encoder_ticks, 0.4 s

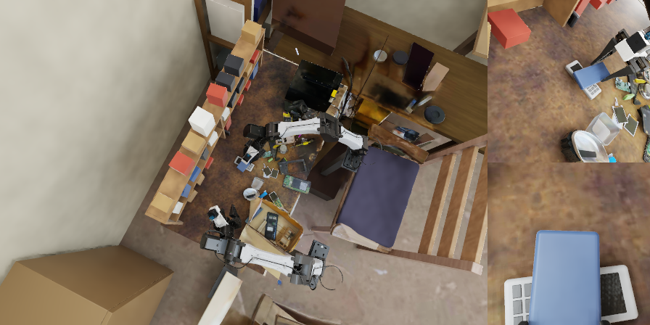R joints 21 140 114 -35 -31 -50, 505 -26 49, 19 63 -75, 97 -22 7, 44. L joints 10 117 104 -53 56 31, 478 252 212, 37 -78 -51, -66 -60 44, 52. Camera 386 287 1325, 10 -22 -97, -91 -41 0
2281,3642,3340,1645,1691,1477,44,2166,3378,3229,1448,2689,2396,52

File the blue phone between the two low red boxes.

2276,3519,3303,1682,1674,1339,0,2124,3406,3255,1436,2724,2386,52
